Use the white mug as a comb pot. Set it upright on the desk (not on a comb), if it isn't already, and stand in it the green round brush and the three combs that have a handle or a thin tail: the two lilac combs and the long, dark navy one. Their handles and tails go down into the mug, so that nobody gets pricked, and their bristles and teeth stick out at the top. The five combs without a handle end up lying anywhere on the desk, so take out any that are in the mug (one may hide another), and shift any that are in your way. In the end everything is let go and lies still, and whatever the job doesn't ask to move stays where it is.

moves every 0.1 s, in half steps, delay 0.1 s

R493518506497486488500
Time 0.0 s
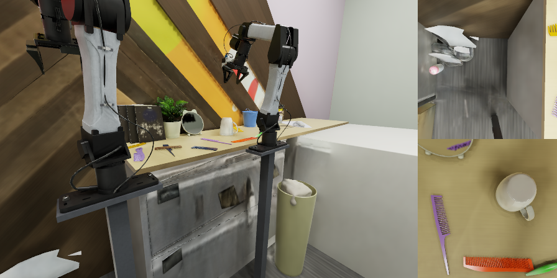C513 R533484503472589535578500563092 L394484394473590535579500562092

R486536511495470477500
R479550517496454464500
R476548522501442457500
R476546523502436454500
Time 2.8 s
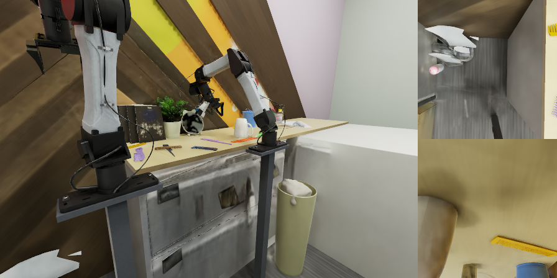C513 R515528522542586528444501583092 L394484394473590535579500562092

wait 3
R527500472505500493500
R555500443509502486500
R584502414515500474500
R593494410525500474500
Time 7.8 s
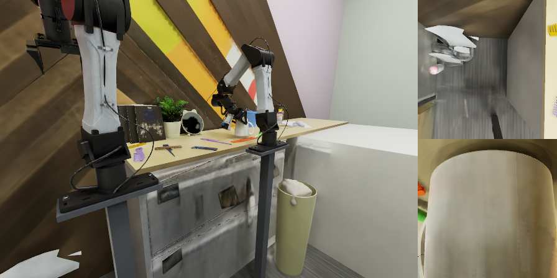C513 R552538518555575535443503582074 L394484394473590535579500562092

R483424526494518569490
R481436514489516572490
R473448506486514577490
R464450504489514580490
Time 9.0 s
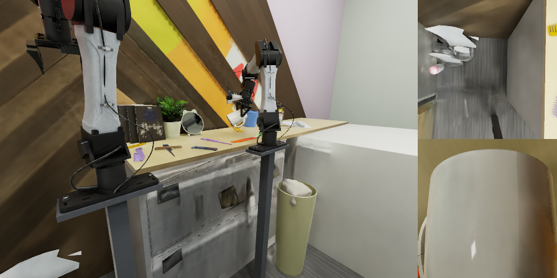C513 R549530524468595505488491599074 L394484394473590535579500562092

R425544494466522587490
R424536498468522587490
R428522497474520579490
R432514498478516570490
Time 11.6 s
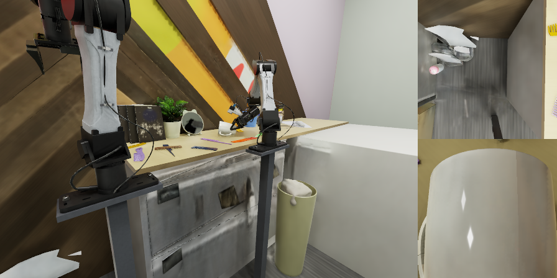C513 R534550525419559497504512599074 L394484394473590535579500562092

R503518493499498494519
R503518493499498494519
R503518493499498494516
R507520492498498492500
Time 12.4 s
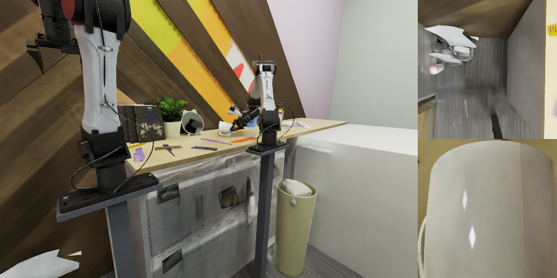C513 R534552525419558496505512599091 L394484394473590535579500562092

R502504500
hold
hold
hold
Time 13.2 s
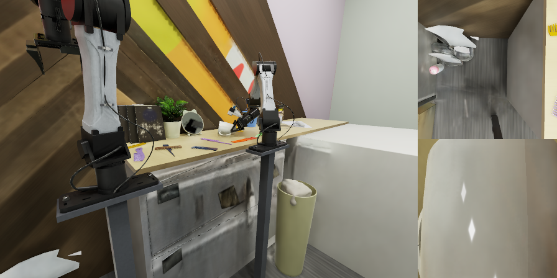C513 R535553524422563496504512599091 L394484394473590535579500562092

R486444509507498429500
R492446518509500420500
R497454525513504415500
R503466524514506415500
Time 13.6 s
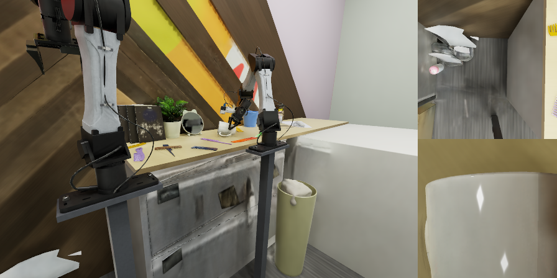C513 R532549523448585491502511599091 L394484394473590535579500562092

R505474525516508413500
R507480525515508419500
R508488527517508425500
R514518526513510444500
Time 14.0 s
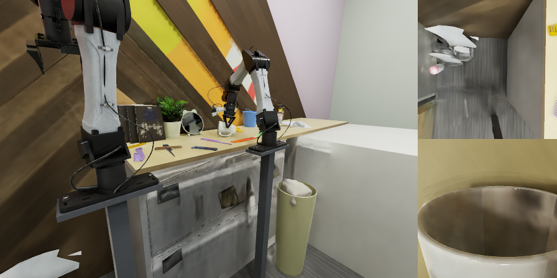C513 R530547523487599494501507600091 L394484394473590535579500562092

R513534524512510463500
R512518520510508479500
R505502515510506488500
R502494508507504492500
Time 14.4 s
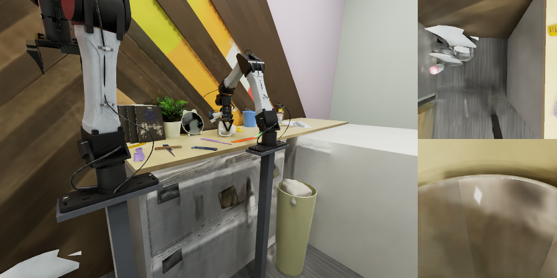C513 R532552525505600496505504600091 L394484394473590535579500562092

R497494507505504495500
R495494505503502497500
R495494505
R495494505
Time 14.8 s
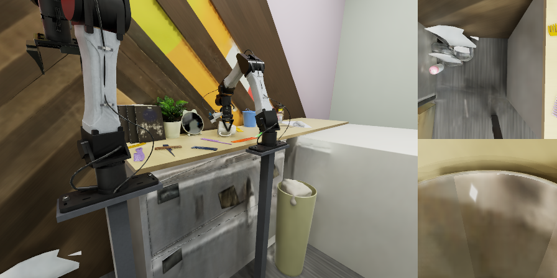C513 R532551525507600497505503600091 L394484394473590535579500562092

R495494505
R497494505
R497494505
R497496505
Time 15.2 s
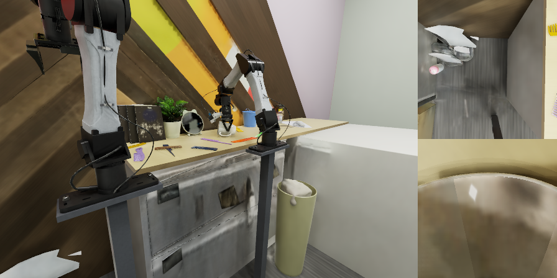C513 R532551525507600497506502600091 L394484394473590535579500562092

R498496502
hold
hold
hold
R500500500500500500460
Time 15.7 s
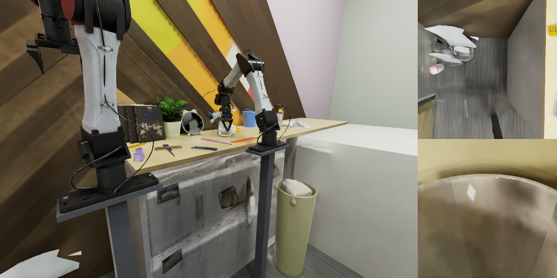C513 R531551526507600498506501600091 L394484394473590535579500562092

R500500500500500500460
R500500502502500500460
R500500502502500500460
R500500502500500500460
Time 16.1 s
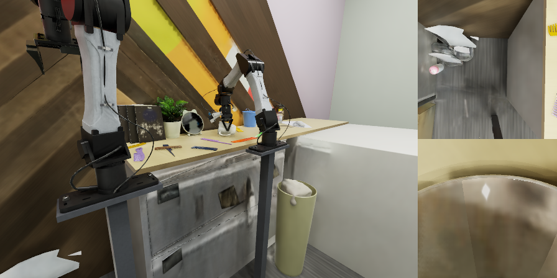C513 R531551525507600498506502600080 L394484394473590535579500562092

R501458506504502511490
R504414511509504521490
R504408511513508542490
R503406512520510563490
R498416502523508577490
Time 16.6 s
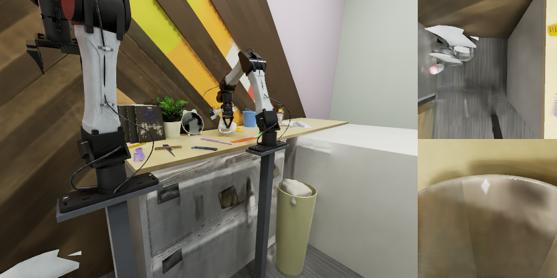C513 R532545527498600500510500600080 L394484394473590535579500562092

R492434483517504578490
R480444476515500581490
R473442479518498584490
R467440480519498586490
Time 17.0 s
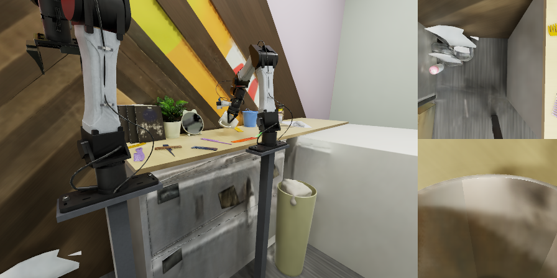C513 R534539528464592513519493598080 L394484394473590535579500562092

R465440481519498588490
R463452479515496591490
R464462477510496592490
R467476470500494588490
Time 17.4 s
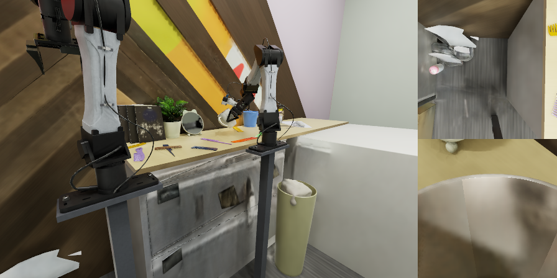C513 R532537530434570526525488596080 L394484394473590535579500562092

R468488466494492585490
R471500461488488576490
R476506454482484567490
R482498455483484555490
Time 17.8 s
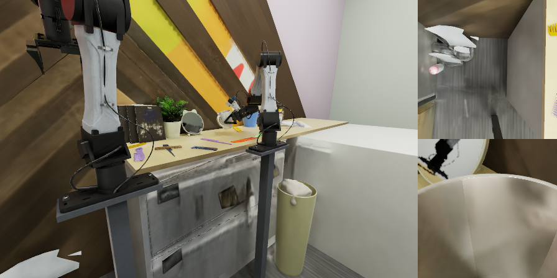C513 R528539531414542530529490595080 L394484394473590535579500562092

R487490460487484546490
R492486463487486534490
R497484466487488523490
R500482469491490516490
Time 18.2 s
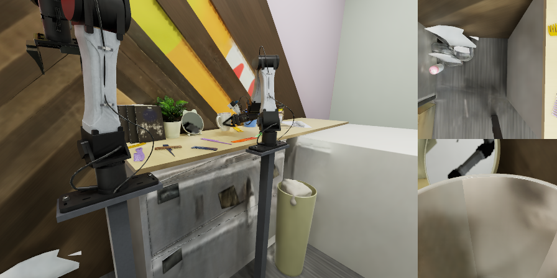C513 R526540529408528527527497596080 L394484394473590535579500562092

R501482475495492513490
R503484477497492513490
R503484477497492513490
R502484481498492511490
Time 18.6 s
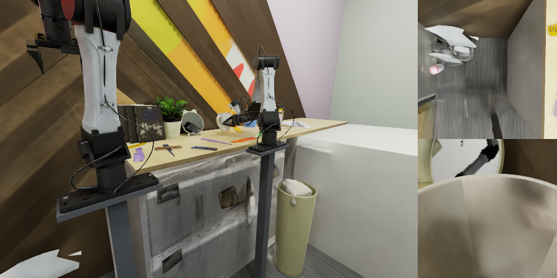C513 R526540528407526525526501597080 L394484394473590535579500562092

R499486486502494508490
R498488490501496506490
R499490496
R500492500
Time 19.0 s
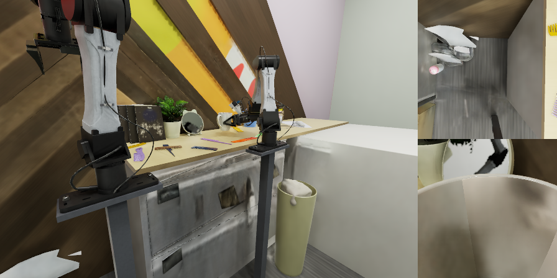C513 R526539526405523522523504597080 L394484394473590535579500562092

R501492504
R501494504
R501496504
R500496502
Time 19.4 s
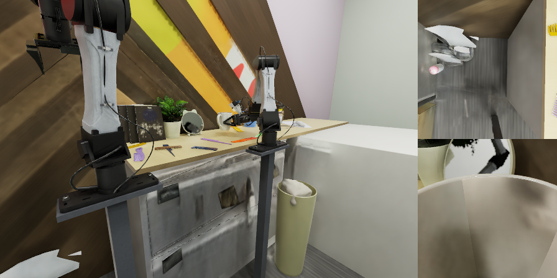C513 R526539526405522521523504597080 L394484394473590535579500562092

hold
hold
hold
hold
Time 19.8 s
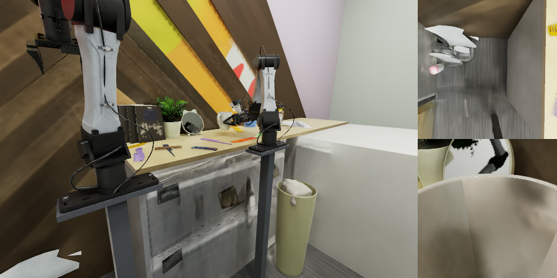C513 R526538526405522522523502597080 L394484394473590535579500562092

hold
R500528502
R500552502
R500570500
R500582492485500499490
R500558492487500499490
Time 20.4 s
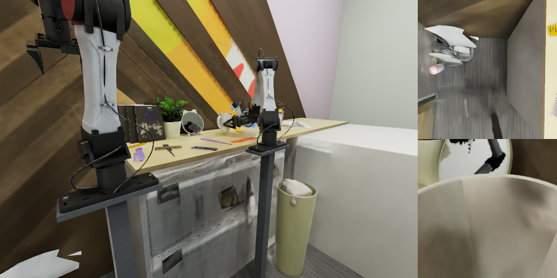C513 R526543527405521523523498597080 L394484394473590535579500562092

R501536494491500498490
R499524496496500499514
R500524498496500499512
R499524496496500499511
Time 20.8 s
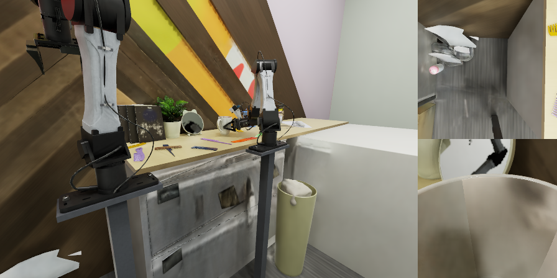C513 R525545526405521522522500597086 L394484394473590535579500562092

R502528498493502497500
R502528498493502495500
R502524500495502497500
R500516502
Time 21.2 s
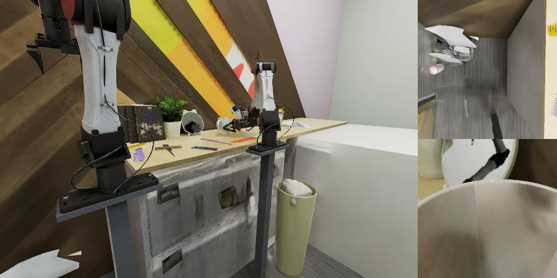C513 R525547526404521521522501598091 L394484394473590535579500562092

R500510502
R501502504
hold
hold
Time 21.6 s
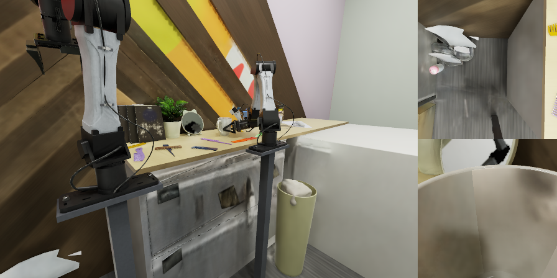C513 R526548526405522521522503597091 L394484394473590535579500562092

hold
hold
R516478507506500499500
R531460512512500497500
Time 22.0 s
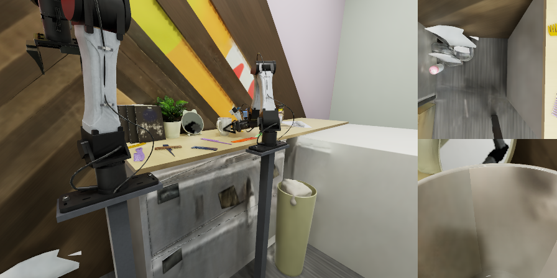C513 R526549525405522521523504597091 L394484394473590535579500562092

R547446517520500498500
R552434522531496500500
R550442512529494500500
R547446508531494500500
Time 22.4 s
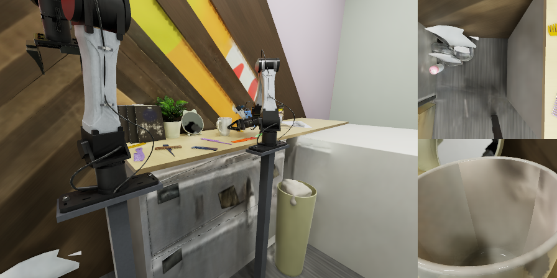C513 R533547525406526522525510596091 L394484394473590535579500562092

R548456488519506482500
R551464469502516463500
R539472451489522447500
R528488439477526441500
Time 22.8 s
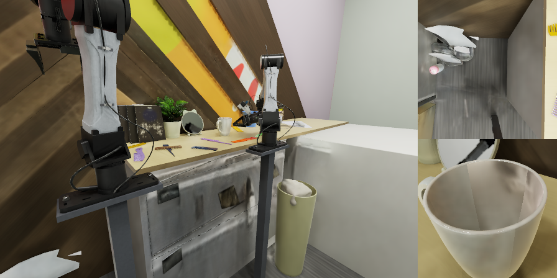C513 R541541521410535526530507595091 L394484394473590535579500562092

R518502431469532439500
R512510422460538439500
R484514405458536439494
R468518398458536439494
